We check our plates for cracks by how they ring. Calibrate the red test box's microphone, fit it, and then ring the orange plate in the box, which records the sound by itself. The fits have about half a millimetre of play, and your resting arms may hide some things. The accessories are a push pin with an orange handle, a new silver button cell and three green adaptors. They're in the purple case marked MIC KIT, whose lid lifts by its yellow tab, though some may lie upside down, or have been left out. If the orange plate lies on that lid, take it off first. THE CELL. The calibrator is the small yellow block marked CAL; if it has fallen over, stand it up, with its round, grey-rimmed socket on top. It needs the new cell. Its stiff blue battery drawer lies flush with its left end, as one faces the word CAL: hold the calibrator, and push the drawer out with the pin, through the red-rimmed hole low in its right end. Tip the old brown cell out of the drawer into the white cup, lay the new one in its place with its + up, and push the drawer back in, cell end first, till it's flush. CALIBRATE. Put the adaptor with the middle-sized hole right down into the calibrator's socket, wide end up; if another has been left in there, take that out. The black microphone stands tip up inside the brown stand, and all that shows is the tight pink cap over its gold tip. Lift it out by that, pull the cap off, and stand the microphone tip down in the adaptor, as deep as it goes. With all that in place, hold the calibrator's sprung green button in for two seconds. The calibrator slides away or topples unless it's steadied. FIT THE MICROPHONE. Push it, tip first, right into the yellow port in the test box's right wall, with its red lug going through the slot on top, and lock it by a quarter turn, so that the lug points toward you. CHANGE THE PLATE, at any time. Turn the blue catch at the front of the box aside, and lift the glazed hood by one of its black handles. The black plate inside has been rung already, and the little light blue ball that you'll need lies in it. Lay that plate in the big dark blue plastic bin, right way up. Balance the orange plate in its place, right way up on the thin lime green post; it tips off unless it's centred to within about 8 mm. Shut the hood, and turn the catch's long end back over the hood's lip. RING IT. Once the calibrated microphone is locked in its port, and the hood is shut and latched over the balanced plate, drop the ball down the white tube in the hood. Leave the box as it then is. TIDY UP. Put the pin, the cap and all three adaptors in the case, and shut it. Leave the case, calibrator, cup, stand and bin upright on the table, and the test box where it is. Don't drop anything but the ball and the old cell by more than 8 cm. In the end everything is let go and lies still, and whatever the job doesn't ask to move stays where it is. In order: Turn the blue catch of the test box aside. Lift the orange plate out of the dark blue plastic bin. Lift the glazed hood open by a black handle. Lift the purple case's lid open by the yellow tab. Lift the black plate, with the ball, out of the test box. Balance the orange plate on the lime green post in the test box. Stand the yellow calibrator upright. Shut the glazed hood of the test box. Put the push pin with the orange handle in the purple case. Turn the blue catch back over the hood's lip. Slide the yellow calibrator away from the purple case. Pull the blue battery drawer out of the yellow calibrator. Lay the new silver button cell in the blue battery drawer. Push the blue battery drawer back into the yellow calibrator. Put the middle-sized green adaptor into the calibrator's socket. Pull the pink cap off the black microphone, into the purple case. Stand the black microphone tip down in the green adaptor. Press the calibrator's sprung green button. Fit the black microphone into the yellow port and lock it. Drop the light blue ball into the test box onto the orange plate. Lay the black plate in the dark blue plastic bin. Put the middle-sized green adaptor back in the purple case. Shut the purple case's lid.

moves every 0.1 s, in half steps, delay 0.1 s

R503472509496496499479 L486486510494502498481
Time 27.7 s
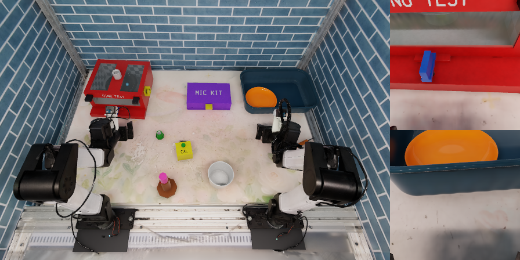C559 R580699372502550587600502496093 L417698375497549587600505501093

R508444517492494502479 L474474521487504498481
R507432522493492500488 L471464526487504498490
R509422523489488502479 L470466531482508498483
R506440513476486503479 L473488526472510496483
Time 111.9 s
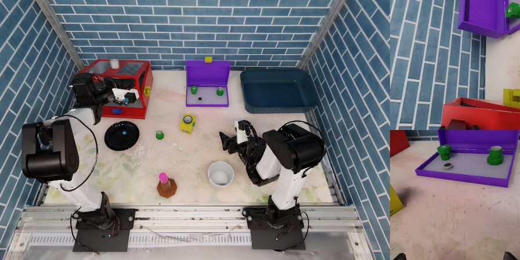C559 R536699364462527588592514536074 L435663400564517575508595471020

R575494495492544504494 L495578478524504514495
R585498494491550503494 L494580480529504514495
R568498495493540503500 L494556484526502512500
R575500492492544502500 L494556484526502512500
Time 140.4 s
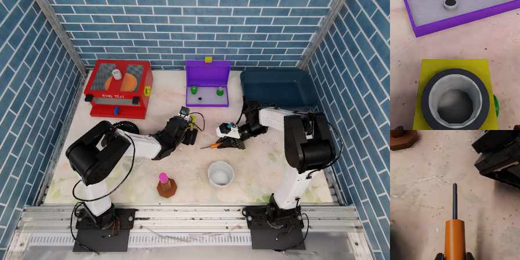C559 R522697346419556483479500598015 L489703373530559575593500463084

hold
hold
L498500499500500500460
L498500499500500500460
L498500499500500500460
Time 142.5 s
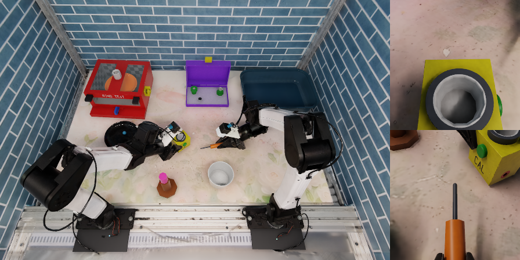C559 R522697346419556483479500598015 L479701349564563544557500418050

L503474430506562492490
L506474444506548492490
L508484448503544492490
L506490451503538492490
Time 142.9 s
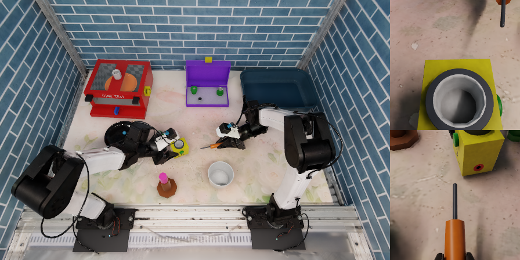C559 R522697346419556483479500598015 L478700343571563531540500408050

L504494454503536492490
L503494459501530491490
L507490468501524491490
L510492478501518491490
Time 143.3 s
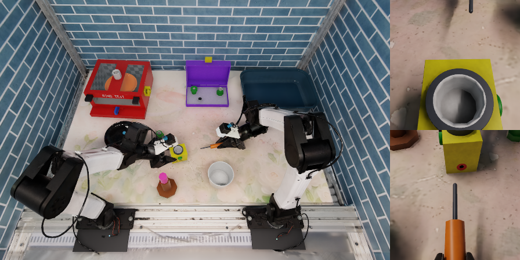C559 R522697346419556483479500598015 L477702338575563521527501404050

L512496486500514493490
L513502492500510493490
L513504494500508493490
L511504495500506493490
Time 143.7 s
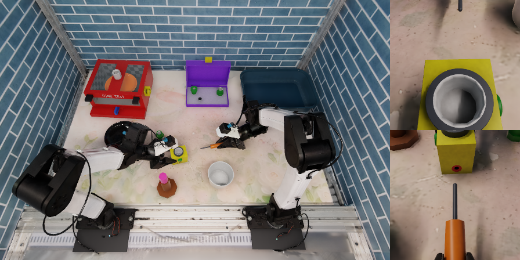C559 R522697346419556483479500598015 L477702337576562519524501403050

L507504493499506494490
L506504492
L504502491
L502502489
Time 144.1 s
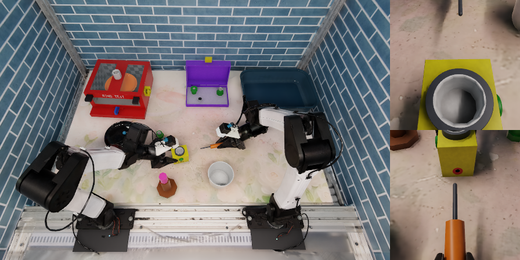C559 R522697346419556483479500598015 L478702338578560519523502403050

L502502489
L502502489
L501502491
L501502491
L501502491
L500502493
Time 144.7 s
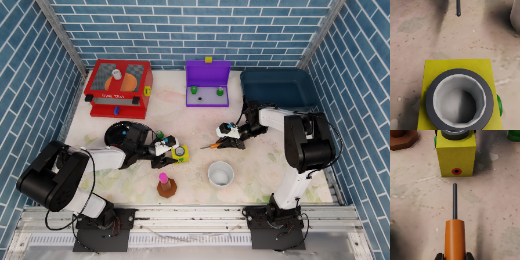C559 R522697346419556483479500598015 L478702337578559518522501402050

L499502494
L499502497
hold
hold
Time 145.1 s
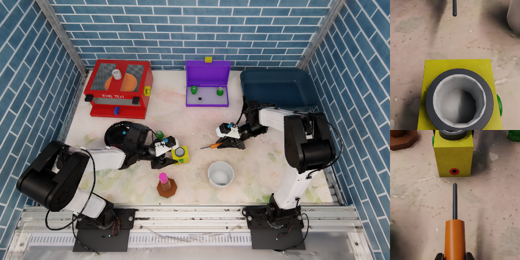C559 R522697346419556483479500598015 L478703337579559517521501402050

R486524496
R475542491
R468556486497502501490
R477542492
R476530501
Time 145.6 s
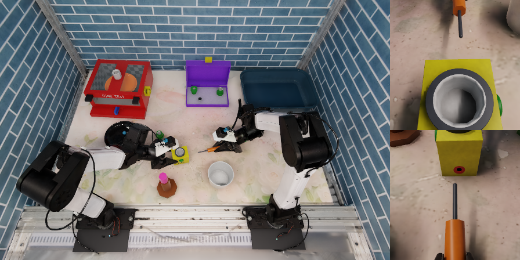C559 R518703343419556481478502598015 L478703337579559517521501402050

R474520507
R471522500
R475522498
R480518501
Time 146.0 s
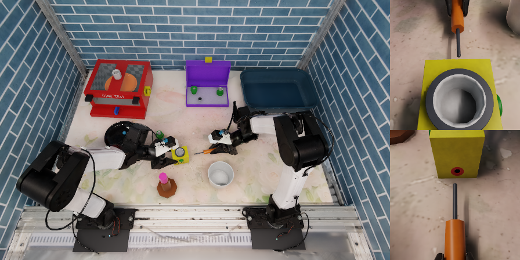C559 R514706343419556482479500598015 L478703337579559517521501402050

R482512502
R482510502
R481510500500502500490
R481510500
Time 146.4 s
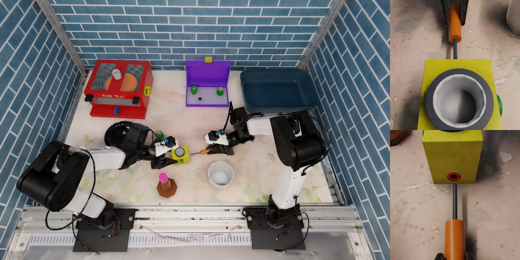C559 R511706344418555483479499598015 L478703337579559517521501402050

R488510500
R496510499
R500510500
R501510498
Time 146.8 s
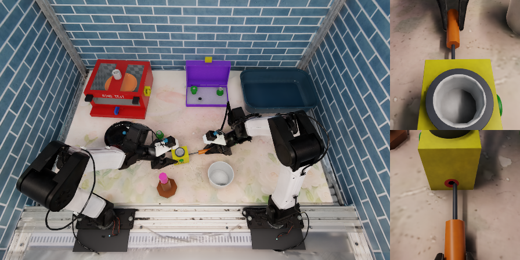C559 R509706344418555483479499598015 L478703337579559517521501402050

R501510498
R501510498
R501508498
R501504498
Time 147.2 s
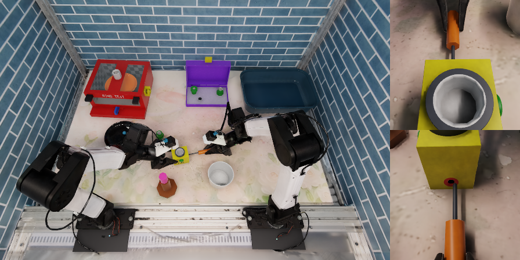C559 R510707344418555483480500598015 L478703337579559517521501402050

hold
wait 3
R497498498
R496498495501498503490
R498498496
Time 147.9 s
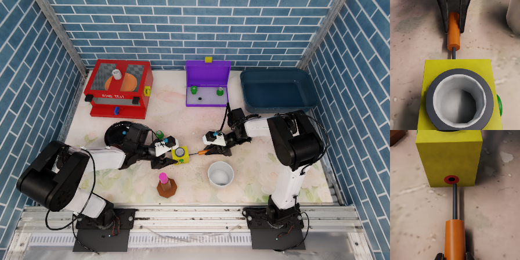C559 R509708343419556483480500598015 L478703337579559517521501402050

R498496499
R498496499
R498496499
R498496499
R498496499
R498496499
R498496499
R498496499
R498496499
R498496499
R500496500
R499496502
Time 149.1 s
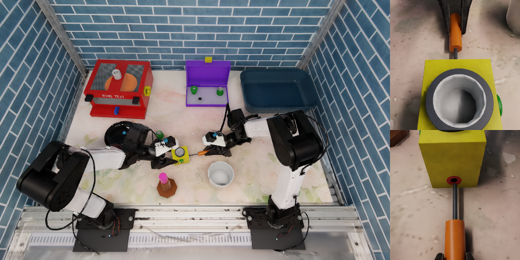C559 R509708343418555483480500598015 L478703337579559517521500402050

hold
hold
hold
R500498500
R500496500
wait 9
R501496503
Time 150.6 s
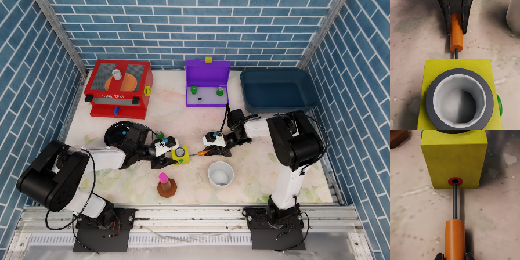C559 R509707343418555483479500598015 L478703337579559517521500402050

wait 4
R496500502
R493500503
R489500502
R487500501
R489500502
R493500503
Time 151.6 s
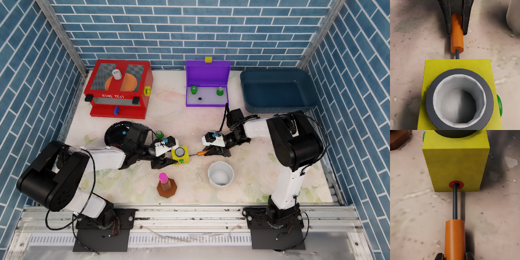C559 R508707343418555483479500598015 L478703337579559517521500402050

R494500501
R494500501
R494500501
hold
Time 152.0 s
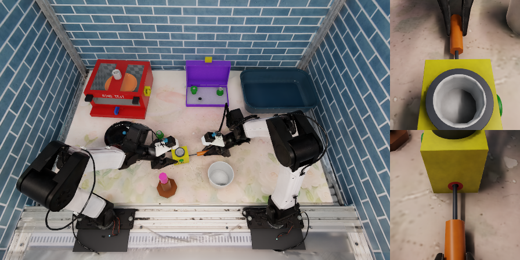C559 R508707343418555482479500598015 L478703337579559517521500402050

hold
hold
hold
R496500499
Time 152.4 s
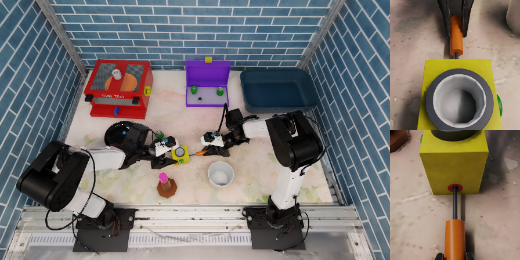C559 R508707342418555482479501598015 L478703337579559517521500402050

R488500500
R483500496
R483500496
R479502496
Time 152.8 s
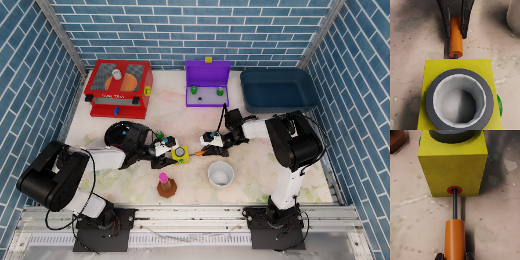C559 R507707342418555483480501598015 L478703337579559517521500402050

R474502495
R470502495
R467502492503496502490
R476504493
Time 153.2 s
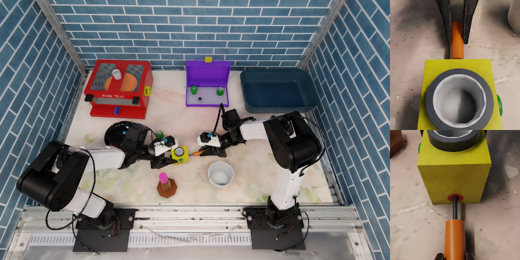C559 R503707342418555483479500598015 L478703337579559517521500402050

R481504492
R483504493
R483504493
R487504494
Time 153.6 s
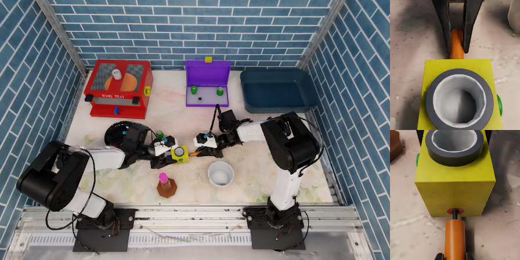C559 R500707341418555483480499598015 L478703337579559517521500402050

R493504496
R495504497
R498504496
R498504496
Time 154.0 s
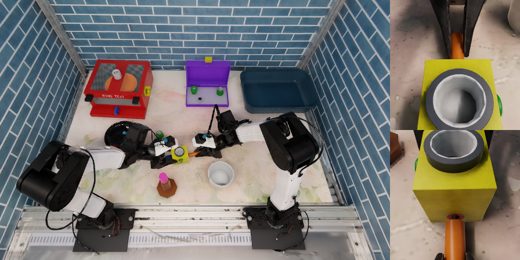C559 R499707341418555483480500598015 L478703337579559517521500402050

R498504496
R498504496
R499504497
R499504497
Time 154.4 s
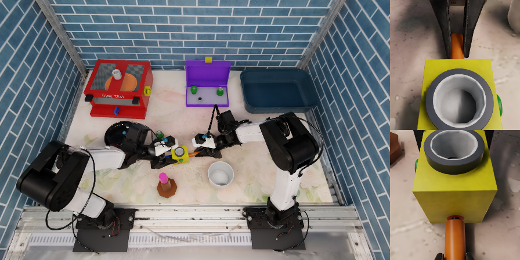C559 R499707341418555483480499598015 L478703337579559517521501402050

hold
hold
hold
hold
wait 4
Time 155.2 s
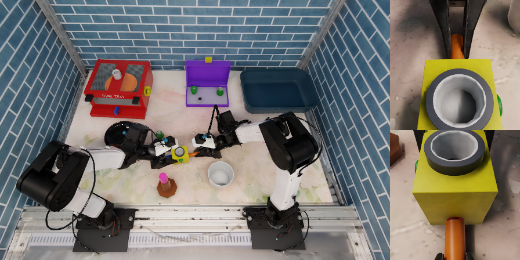C559 R499707341418554483479499598015 L478703337579559517521501402050

hold
R524502504
R546500511497502501490
R561500514
R568500516
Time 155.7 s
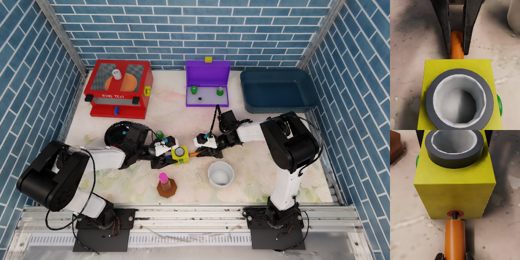C559 R503707342417553483481501598015 L478703337579559517521501402050

R569488526503502499490 L498500499500500500527
R568476538506504499490 L498500499500500500527
R549468564506514499490 L498500499500500500524
R528468574504520498490 L502494501
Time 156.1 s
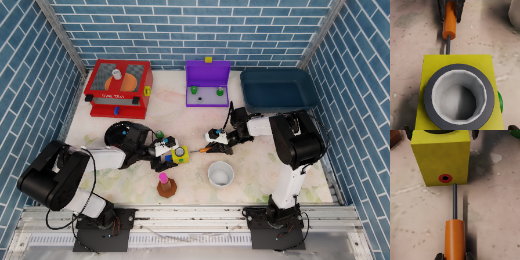C559 R512706347416553487484500599015 L478704337578561517522500402075

R510470579502526497490 L503492502
R506472585499532497490 L485476497
R508474596501536496490 L468460493505502496500
R512474601501538496490 L456448490505502496500
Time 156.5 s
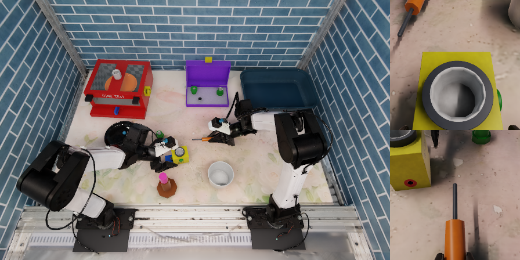C559 R513701357414551496495499600015 L477703337577561517522499403075

R514478610500542493490 L443470484505502496491
R514482613500544493490 L433502475498504499491
R515484608501544491490 L430526468496506499495
R516484614501546491490 L457518471497508498500
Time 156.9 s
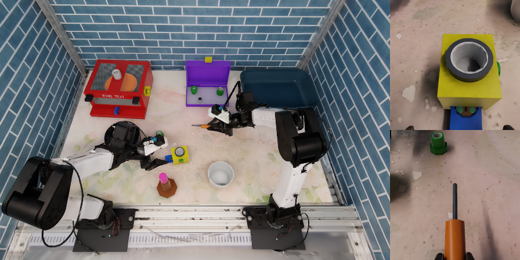C559 R513696372414550510512500599015 L465701336576562521527501404067

R517484619503546492490 L485500478501512496500
R518486618503546492490 L504490486503512495500
R520488619504548493490 L506488492503508495500
R521490621504548493490 L505486496504506493500
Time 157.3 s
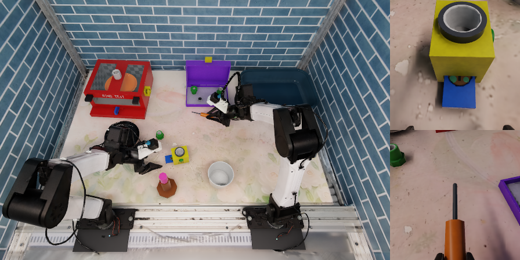C559 R513695385417551523528502596015 L462703334576562519524500403067

R518488618504546493490 L506486499504504493500
R519488620506548494490 L506486499503504495500
R519488620506550494490 L503490499
R519490616506548494490 L502494501
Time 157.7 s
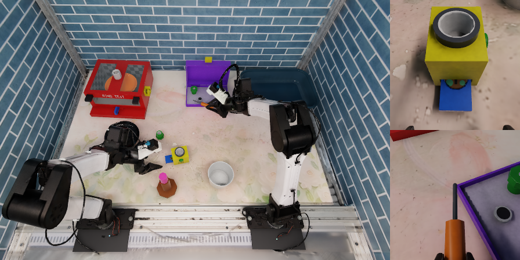C559 R513695397422552535543503590015 L463702333577561518522500403067

R516490618508548496490 L501496503
R513488619508548496490
R514486613508546496490
R516506592508540496490
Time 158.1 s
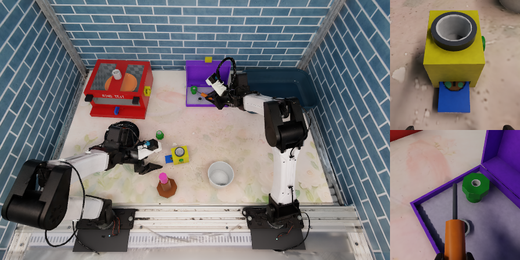C559 R513696413430553549559504581015 L463701333578560518522501402067

R520524571508534496490
R520536556508528496490
R517534550511524495490
R516516549513520494490
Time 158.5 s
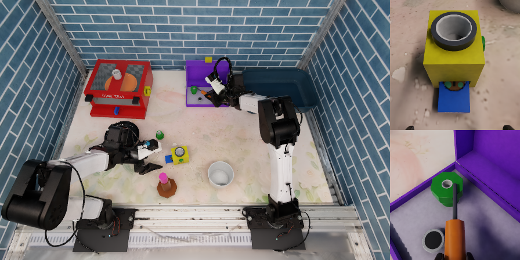C559 R513701418434553553565504576015 L463701333578560518522501402067

R518512538509518494490
R516518530504516493490
R517524521503514492490
R517530518501514491490
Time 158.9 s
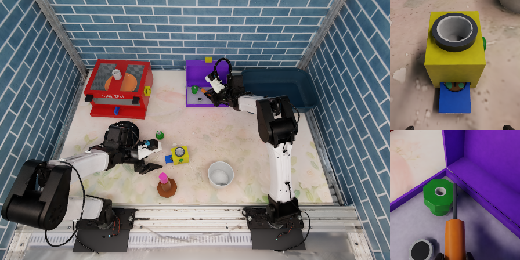C559 R513702421435550557567502574015 L463701333578560518522501402067

R516534515500514493490
R518540512498512492490
R518546509497512491490
R517544507494512491490
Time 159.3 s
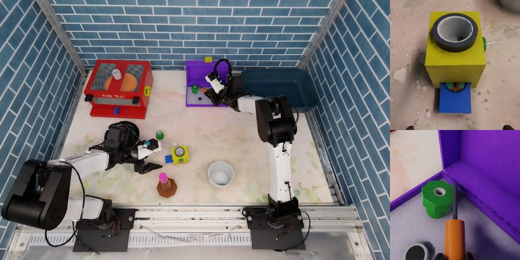C559 R513702422435549559567500574015 L463701333578560518522501402067

R518544505494512491490
R518544502492512490490
R518542502492512490490
R519542500492512490490
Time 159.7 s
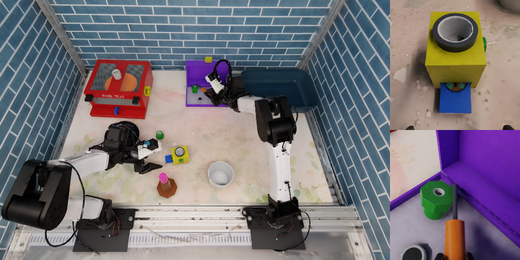C559 R513702422436548560568500574015 L463701333578560518522501402067

R519542500491510492490
R516540498491510492490
R511534495492506494490
R503522492493502496490
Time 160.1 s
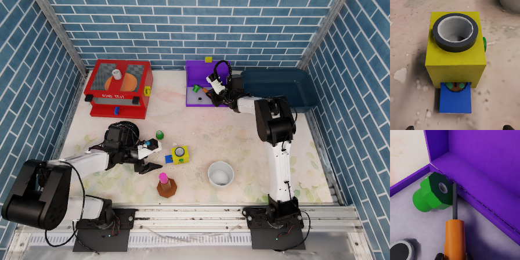C559 R515707422440552560571500571016 L463701333578560518522501402067

hold
hold
hold
hold
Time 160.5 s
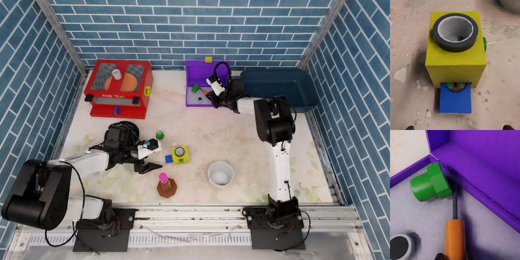C559 R515707422440552560571500571016 L463701333578560518522501402067

L515512503
L527520506
L533526508497500501500
L526524505
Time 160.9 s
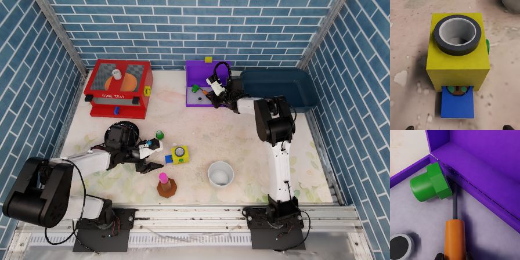C559 R515707422440552560571500571015 L465702334578560518522501402067

L522518507
L522514507
L526514505
L524514504
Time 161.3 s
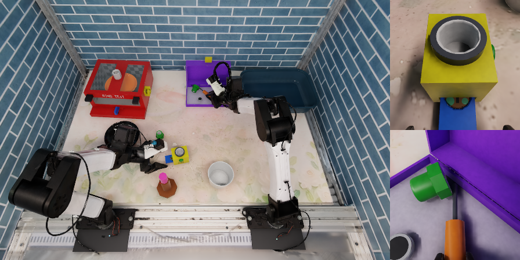C559 R515707422440552560571500571015 L469705335578561517521500402067

L521514504
L517512504
L511514502503500499500
L506516502504500498500
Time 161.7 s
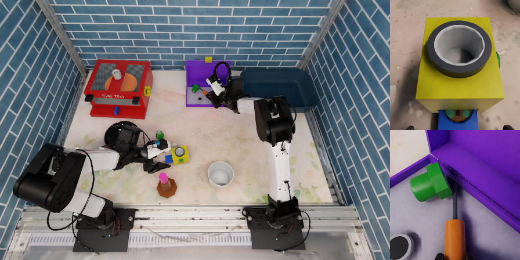C559 R515707422440552560571500571015 L471706336578560518522500402067

L504514501
L503514495
L503512492
L502512489
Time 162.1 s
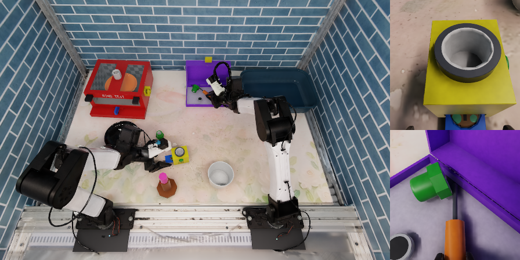C559 R515707422440552560571500571015 L471706337578559519522503402067

L500514488
L500514488
L500512488
L502506494
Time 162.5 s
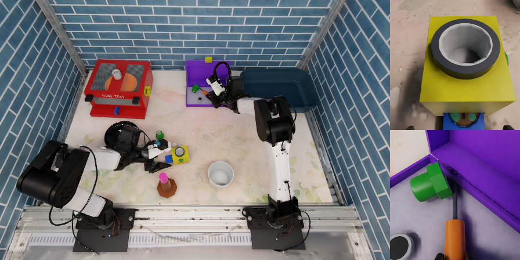C559 R515707422440552560571500571015 L471707336578560518522501402067

L502502497
hold
hold
hold
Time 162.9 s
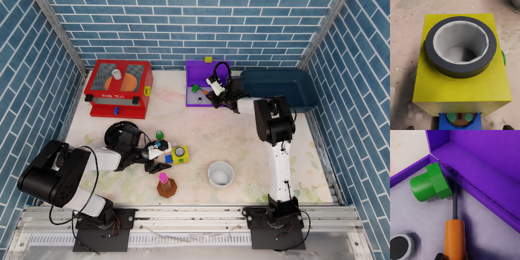C559 R515707422440552560571500571015 L471707336578559518522502402067

hold
R501502498498500499514
R501502498498500499511
R500502500498500499510
R495500497
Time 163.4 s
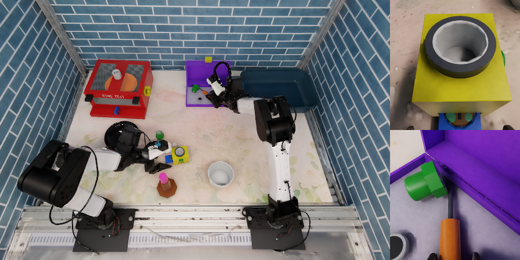C559 R516707423441553562572499570026 L471707336578559518522501402067

R496500495
R495500497
R507472486
R517442475
R519436446499490502500
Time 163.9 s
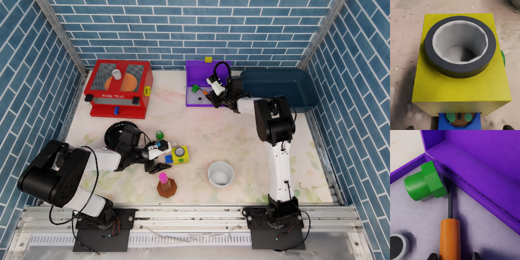C559 R516707422442554561572500570026 L471707336578559518522501402067

R519432424503482502500
R516430436509480504500
R499436437514474504511
R487442436516468505511
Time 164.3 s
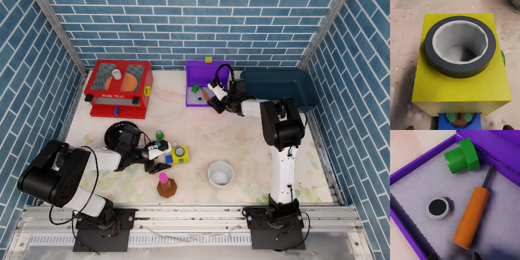C559 R517706408438559551566505575031 L471707336578559518522501402067

R480438436518466505506
R477438430517464507507
R470442422517462507506
R466432432521462509500
